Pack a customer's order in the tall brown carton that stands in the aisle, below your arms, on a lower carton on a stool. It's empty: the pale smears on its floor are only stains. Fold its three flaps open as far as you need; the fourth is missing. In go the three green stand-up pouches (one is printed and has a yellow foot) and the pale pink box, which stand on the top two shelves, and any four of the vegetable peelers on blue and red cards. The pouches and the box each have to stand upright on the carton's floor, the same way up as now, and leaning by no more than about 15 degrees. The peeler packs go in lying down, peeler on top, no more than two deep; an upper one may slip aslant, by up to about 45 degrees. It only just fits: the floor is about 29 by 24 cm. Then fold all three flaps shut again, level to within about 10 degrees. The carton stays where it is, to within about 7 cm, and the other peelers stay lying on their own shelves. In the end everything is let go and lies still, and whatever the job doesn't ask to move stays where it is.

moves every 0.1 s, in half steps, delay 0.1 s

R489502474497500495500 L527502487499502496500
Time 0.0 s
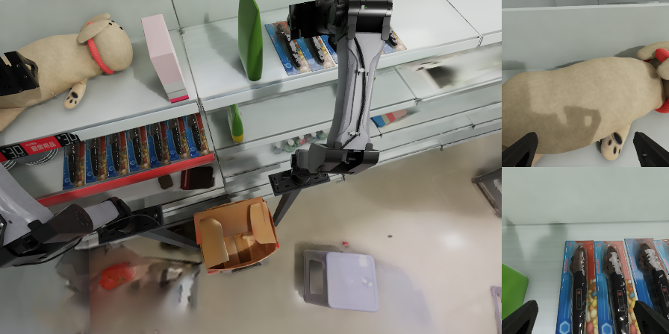C568 R535601392476557579596502527092 L371596346478553582597500525092

R480506448495498488500 L556502475497502491500
R473506423492500485500 L580502464495504488500
R482502428493502488500 L565500459497500489500
R492500424496502486500 L560500453495498488500
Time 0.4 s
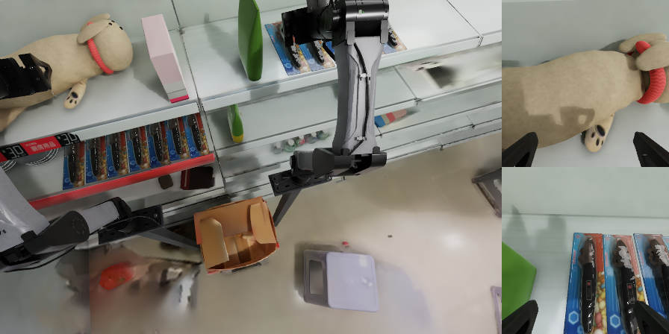C568 R529602385475562575594497533092 L382597345487555582598497518092

R494496423498502487500 L562504454494500486500
R487494412500496485500 L578508455493506483500
R497488426503500489500 L556502459496502486500
R498482439508500494500 L551502455496502484500
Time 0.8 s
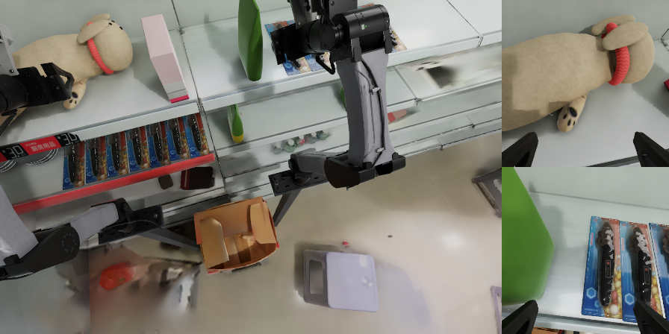C568 R523604374475565572591491541092 L395600340496560580599492511092

R488478450511498497500 L554506454494504484500
R471474451515490500500 L571510452493512481500
R490474466514498502500 L549508461494506486500
R500462479517506512500 L541514460492504485500
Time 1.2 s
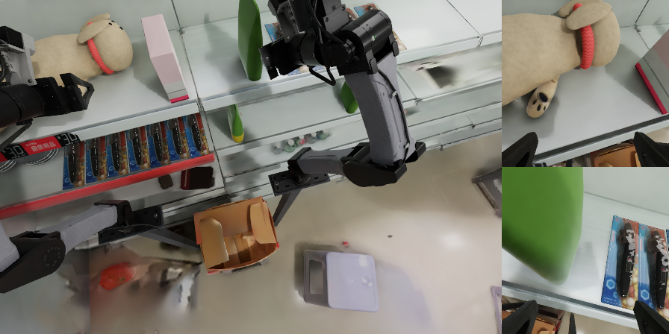C568 R515603366467564570584486552092 L406602335509563577599485501092

R500452487521510519500 L545522461488506484500
R484444485527504523500 L560528460486512483500
R483434488529504530500 L561536458482514484500
R487428496529510536500 L558540459479510485500
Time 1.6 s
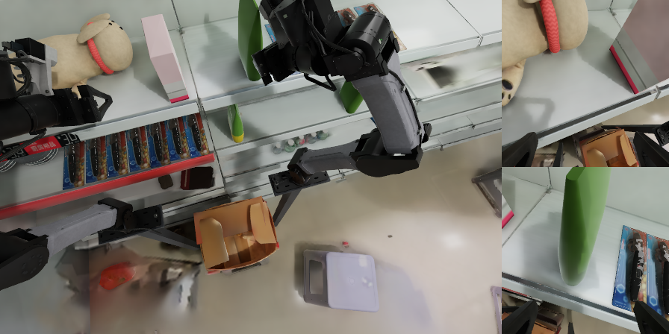C568 R511599362461556573582485555092 L417605330522567571597478490092

R489426501528512540500 L556540460479510485500
R488428498525510541468 L554544460478508489500
R488430498523512540468 L549546461478506491500
R486434498521512540483 L549548461477504493500
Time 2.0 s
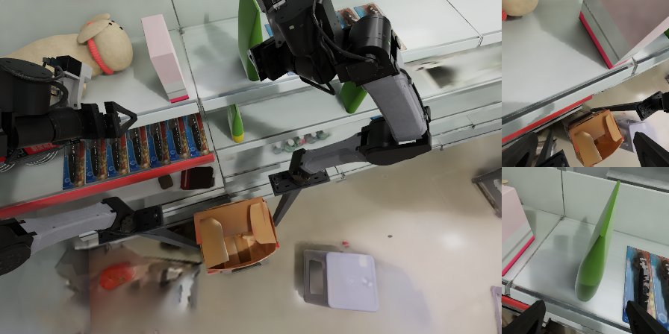C568 R506591360453541578583491555061 L429612323534573559594472481092

R493448502515512532500 L531536472483498495500
R506462508511514524500 L530540476483496501500
R514474510507514519500 L532548478482496505500
R512480508504510514500 L542560473479498508500
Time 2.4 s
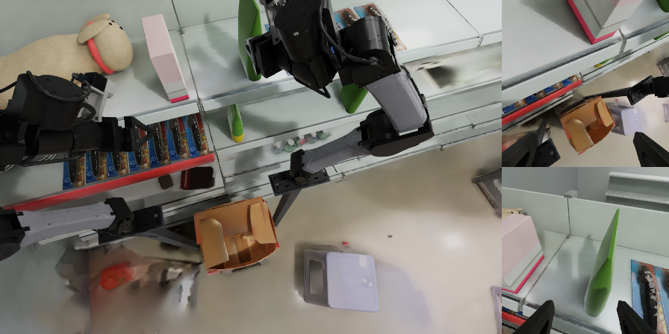C568 R504586359450532581584495554061 L436617318538577551592468479092

R513484506503508511500 L530550482483496509500
R511486505501506511500 L532552485484494510500
R510490503502504509500 L532554483486492512500
R508494502500502506500 L540564477485494514500
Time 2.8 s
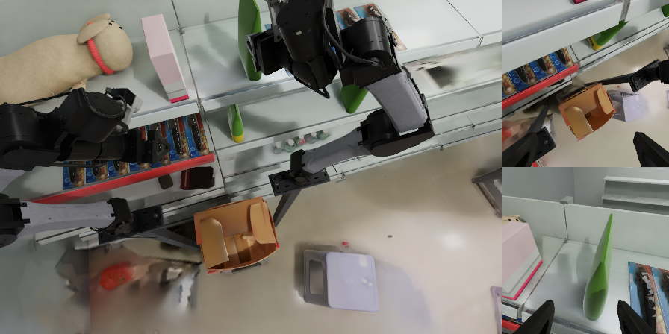C568 R505584360451529583586498551061 L444628313534585540594473479092

L531546486491492510500
L531550488493490510500
R496502499 L533552487493490510500
R496502499 L542564479491492516500
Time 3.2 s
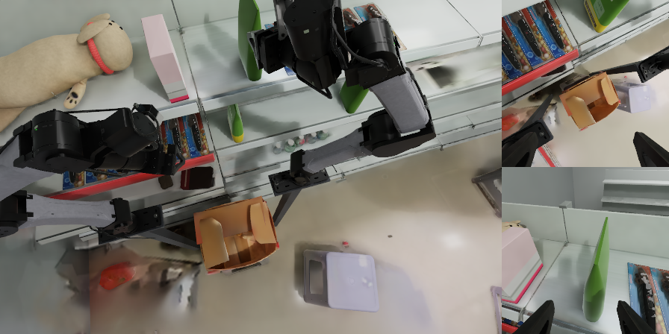C568 R506584360451528583586500551061 L449637309528590533596478480092

L533552487494492513500
L531552486496490513500
L530556484496490513500
L534568477495490517500
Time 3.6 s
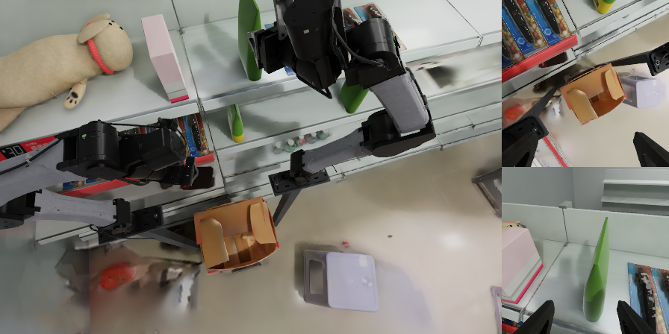C568 R506584360451528583586500551061 L456646305520594529597485482092

L526556483496490513500
L524556482498490512500
L525558478498490512500
L529572473497492518500
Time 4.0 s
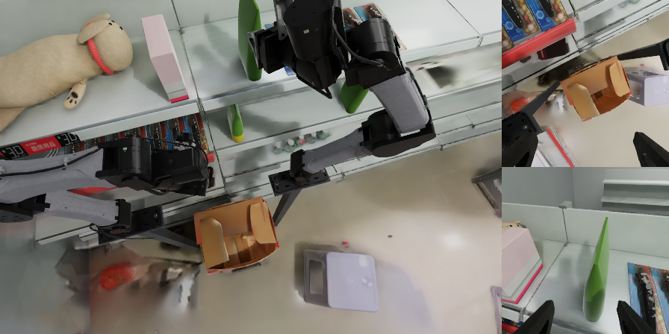C568 R506584360451528583586500551061 L461656301513596525598491484092

L522560482497492516500
L520558481498490514500
L518562474498490514500
L521576467497490518500
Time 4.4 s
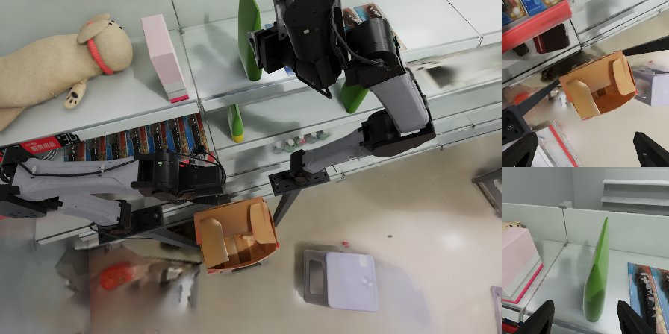C568 R506584360451528583586500551061 L466666297507597524599497486092

L514564473497492518500
L512562472497490516500
L514564469495490515500
L514578460495490517500
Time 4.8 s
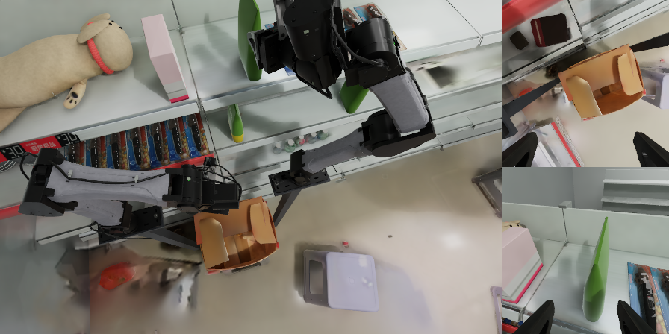C568 R506584360451528583586500551061 L471676293500597523599503488092

L508566467495490517500
L506566466495490515500
L506568466495488515500
L508580461495488517500
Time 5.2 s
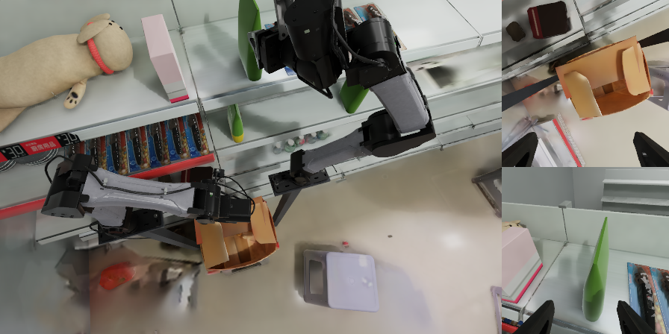C568 R506584360451528583586500551061 L474686289493597522599509491092

L504564466495490515500
L504562466496490513500
L507562464497490511500
L510576459496488513500
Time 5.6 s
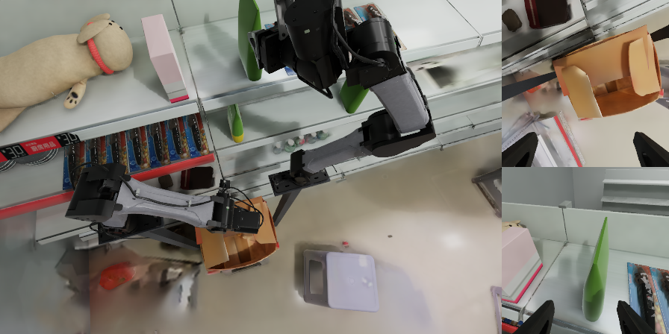C568 R506584360451528583586500551061 L476698284487597521599514493092

L508562467496490513500
L512558466497490510500
L515558465498488508500
L515572458499488510500
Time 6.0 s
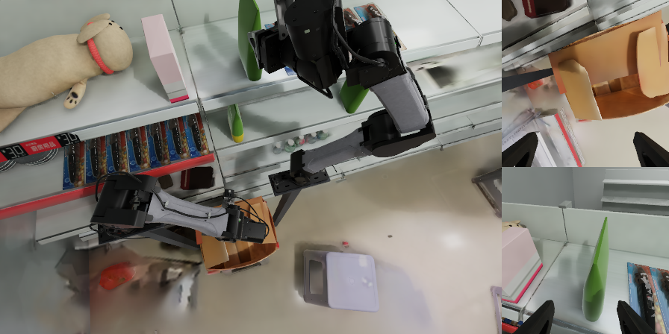C568 R506584360451528583586500551061 L479709280483597520598518496092

L506560466498490512500
L504562468499490510500
L505562468502490509500
L507572464502490509500
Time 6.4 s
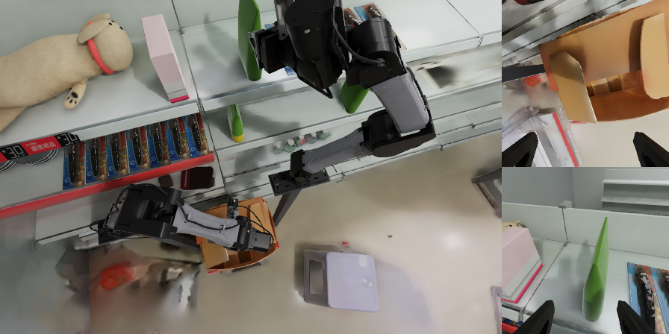C568 R506584360451528583586500551061 L482719275481596520598520499092

L499564468501490511500
L495554475503490509500
L496544480504492507500
L495542482506492508500
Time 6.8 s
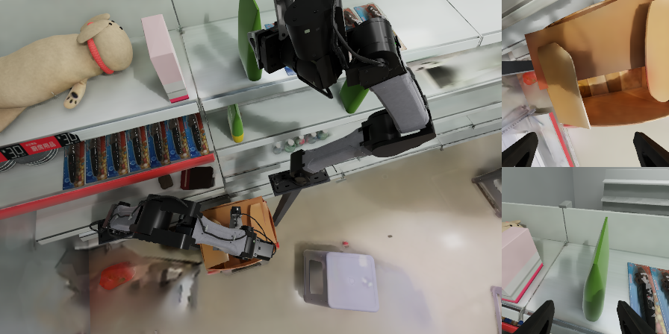C568 R506584360451528583586500551061 L483729271479596520598521502092

L490538484505494510500
L486532490505494510500
L485526493505496510500
L485522495505496510500
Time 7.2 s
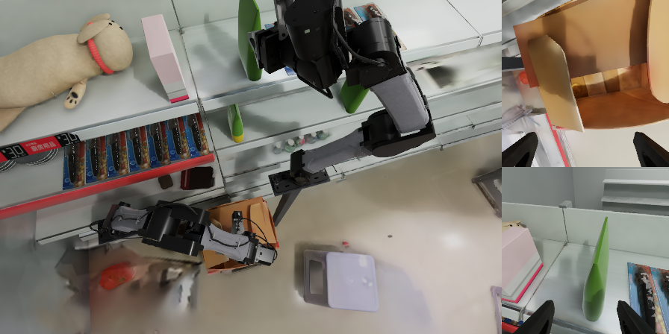C568 R506584360451528583586500551061 L484735269479596521598520503092

L485522495505496510500
L483520495507496511500
L483520495507496512500
L482516497507498512500
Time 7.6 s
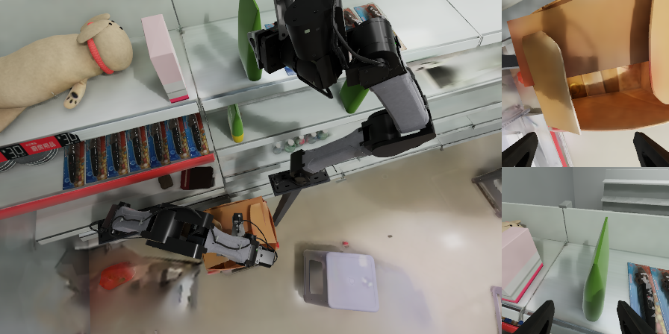C568 R506584360451528583586500551061 L485737268479596521598520504092

L481512501507498512500
L478506504507498512500
L478504504505498512500
L477504506505498512500
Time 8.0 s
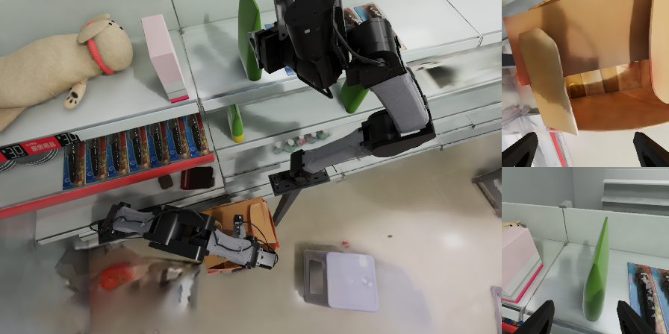C568 R506584360451528583586500551061 L485739267479596521598520504092

L475504505505498512500
L477502506505498512500
L477498506505498510500
L482496505504500507500
L486496504504500507500
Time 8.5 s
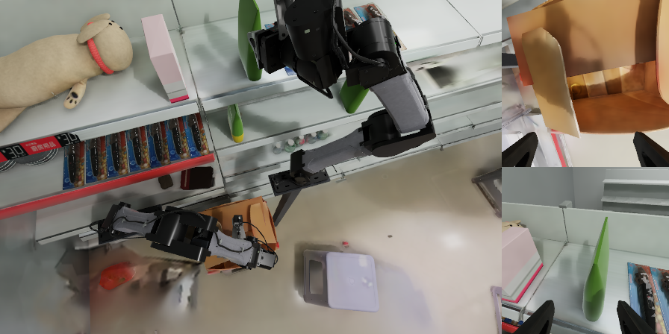C568 R506584360451528583586500551061 L484739267476595522597523505092

L491496503
L494498505
L497498503
hold
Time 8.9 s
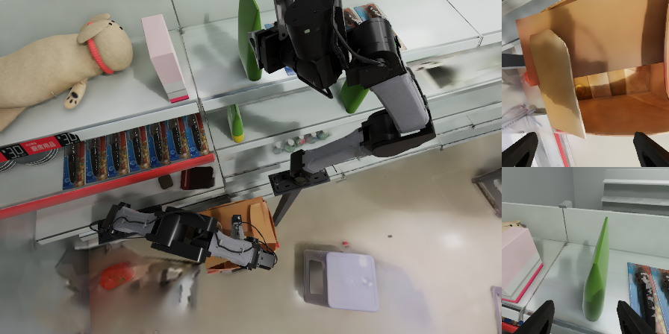C568 R506584360451528583586500551061 L482739268474594523597526506092

hold
hold
hold
L491518502495494511495
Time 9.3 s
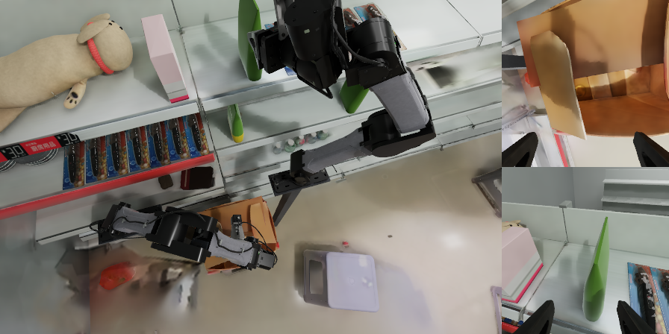C568 R506584360451528583586500551061 L483739268474594523597525506092

L480534502491486524495
L472548502485480537491
L460550502478472544494
L453544503475468547491
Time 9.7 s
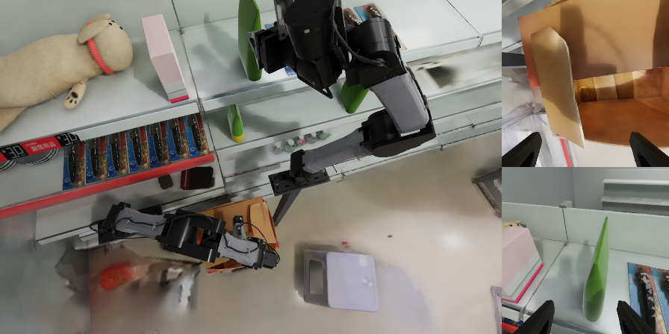C568 R506584360451528583586500551061 L482745268464591521593535509084

L449538497473468548494
L443540489473472540495
L434542482474478536500
L426546476480484525500
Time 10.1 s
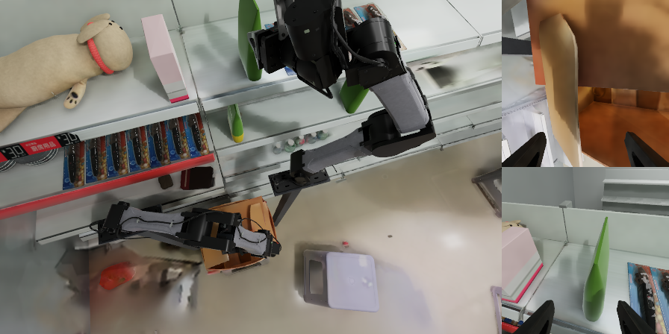C568 R506584360451528583586500551061 L475755270444582508582554518075

L431554471483488516500
L449540474487490509500
L458502475487492502492
L461464471490492499492
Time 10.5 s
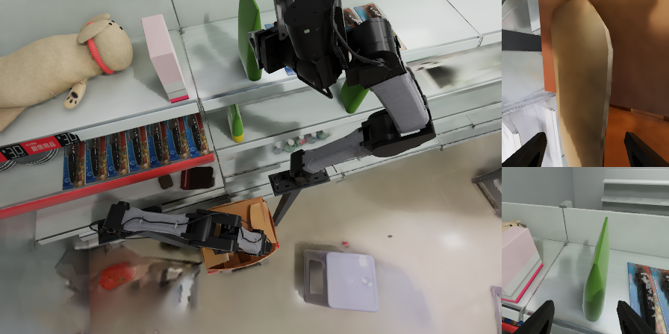C568 R506584360451528583586500551061 L466761269437578505577561519072

L459434469491494495489
L479414466489494486493
L483418468490494478483
L468432474491494474487
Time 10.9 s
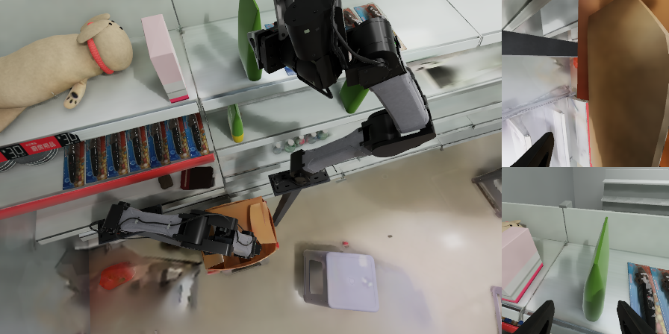C568 R506584360451528583586500551061 L455751268436577506576562518055

L456452478494496473481
L456464480494500471488
L464480481494504473490
L472490481492506472500
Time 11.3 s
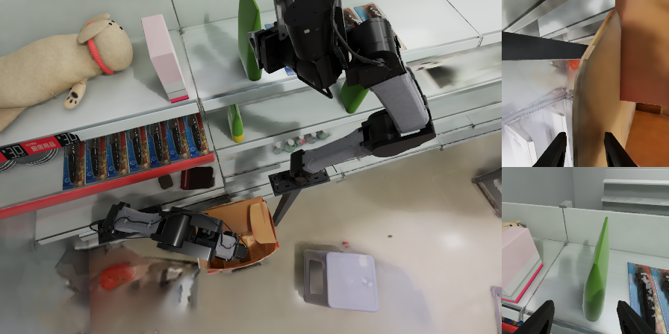C568 R506584360451528583586500551061 L443744268443581509582556516035

L483500480491508474495
L485504481492510477500
L507464485493508475500
L528424492494506471500
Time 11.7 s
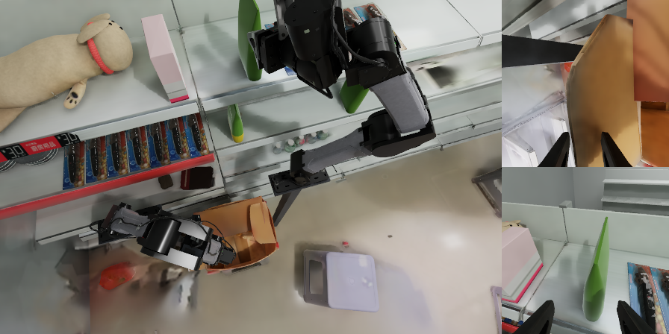C568 R506584360451528583586500551061 L437745266449585512586550509031

L565414501495500461500
L584428511498496458500
L554460514502496473500
L551486524504492474508
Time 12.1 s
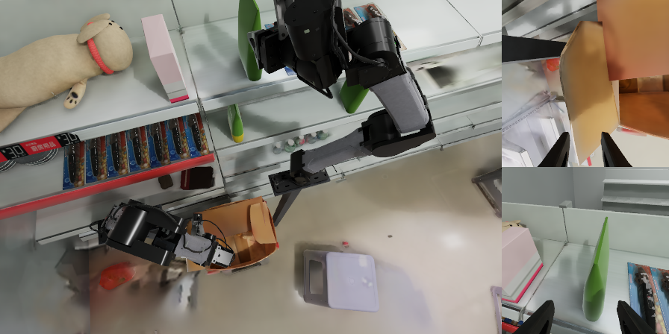C568 R506584360451528583586500551061 L448734266467594511594533508031

L566502524503490470508
L577506521501490463500
L597514519501490454506
L608522516502492446506
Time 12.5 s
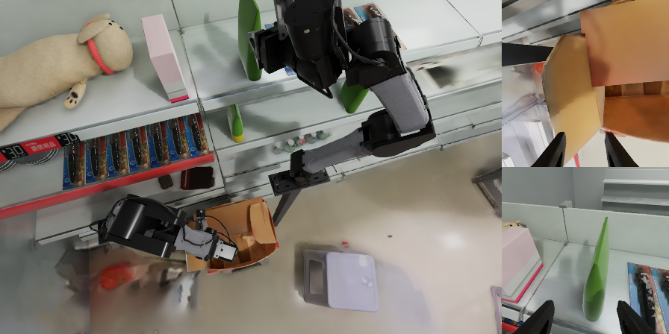C568 R506584360451528583586500551061 L454735270475596513597523512041

L598520513500492452500
L600526515500492450507
L599532517503492449507
L585530515503494455500
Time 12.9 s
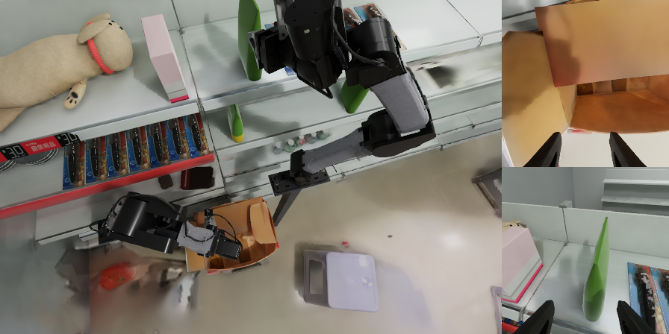C568 R506584360451528583586500551061 L466739271495599514599503514050

L593530518502494451507
L603528519504492447506
L595524518502492451500
L601522518503492449507
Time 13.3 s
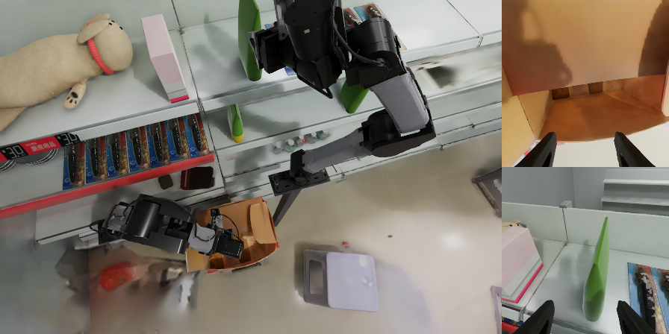C568 R506584360451528583586500551061 L475745273511598517598486516056

L614518518503494442507
L606512517504494447500
L616510518505494443506
L631506517504494439506
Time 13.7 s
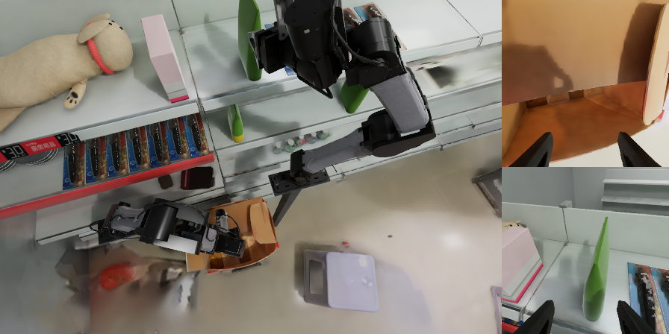C568 R506584360451528583586500551061 L483751275525595521594471517065

L625500515503494442500
L623506516504496447500
L624508519503496449500
L610504516503498457500
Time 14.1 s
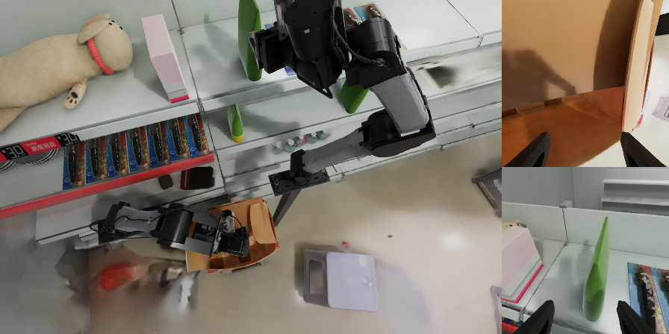C568 R506584360451528583586500551061 L495757277540589524588456519068

L601512520502500465500
L596518521502502471500
L587516518501504475500
L578470517502504480500
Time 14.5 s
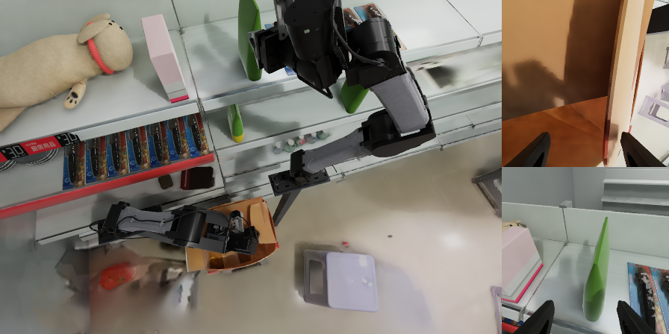C568 R506584360451528583586500551061 L504764279546585525584449520068

L577422515501504482500
L593396516500504485487
L618376517498504487487
L609392512496504484477
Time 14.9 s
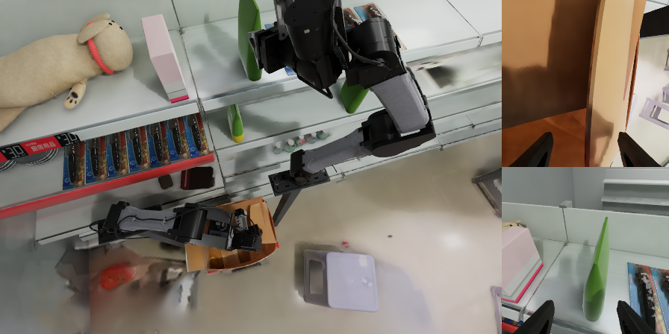C568 R506584360451528583586500551061 L510759282545586526584450520056

L603412512496506493484
L598432513494508500491
L591440511492508498500
L590450513492506498493
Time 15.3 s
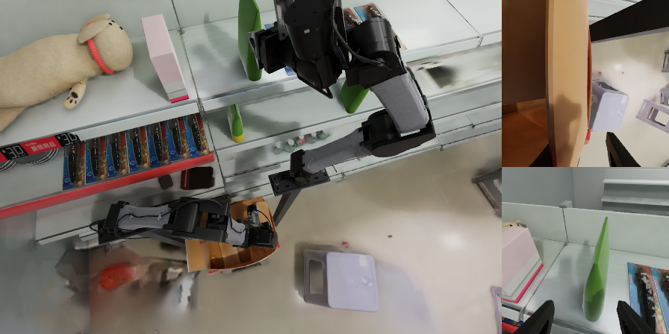C568 R506584360451528583586500551061 L523751284543586527585451521040

L572472509493508504494
L575486508492508506493
L570502511490508505500
L534472506490508512500
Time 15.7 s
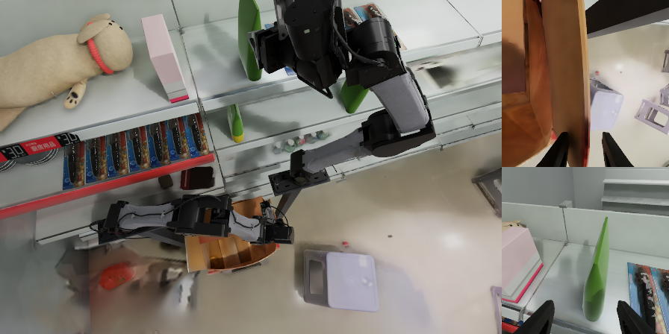C568 R506584360451528583586500551061 L532748285540588526586454521032

L504436499490508514500
L476418491488506519500
L469400484485506521500
L458414479485508521508
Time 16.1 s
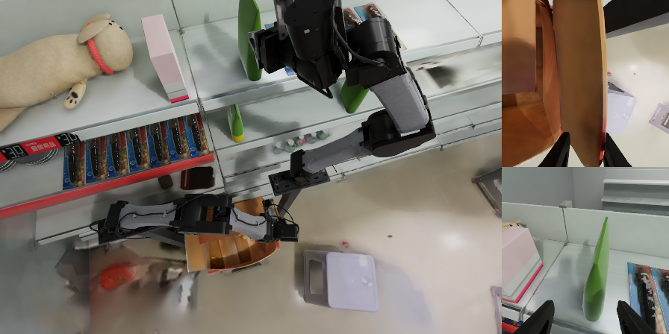C568 R506584360451528583586500551061 L529746285528593523592467522031

L444444473484510524508
L447470474485510521500
L446492477489520522511
L453498475490530518511
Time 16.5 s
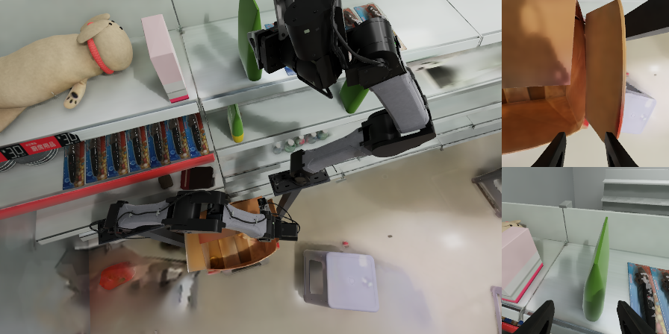C568 R506584360451528583586500551061 L518742284512597520596484521043

L458502473493540517517
L461506471493546517511
L462510472495550517517
L462516474497550518511
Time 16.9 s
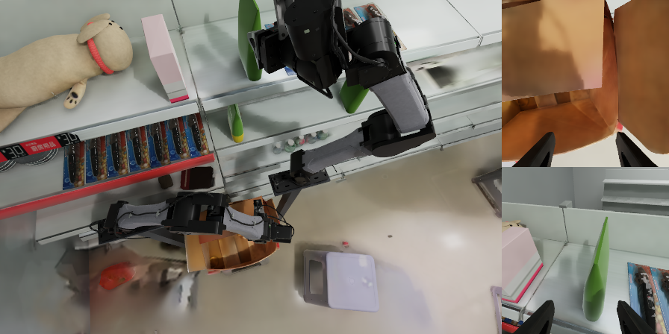C568 R506584360451528583586500551061 L510745282502598519600497505064

L475510480497538511506
L472516483498536512512
L469522486498534512512
L466526490500534513506
